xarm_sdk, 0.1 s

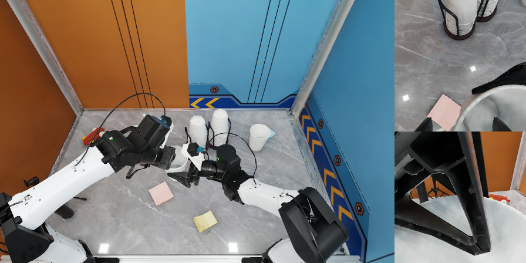R 270 18 229, 20 98 -8, 98 -20 0, 78. L 289 45 260, 52 -27 -81, -40 -91 5, 53. Camera -129 -60 878, 64 0 -77, 0 -100 0
right.set_servo_cartesian([270.3, 18.1, 228.7, -176.6, -85.5, 75.0])
right.set_gripper_position(710)
left.set_servo_cartesian([288.9, 45.2, 259.9, 176.3, -35.7, -21.6])
left.set_gripper_position(479)

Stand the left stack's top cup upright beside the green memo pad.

right.set_servo_cartesian([268.6, 16.9, 225.8, -169.9, -85.4, 68.3])
right.set_gripper_position(612)
left.set_servo_cartesian([297.3, 43.0, 257.9, 176.7, -38.7, -20.2])
left.set_gripper_position(478)
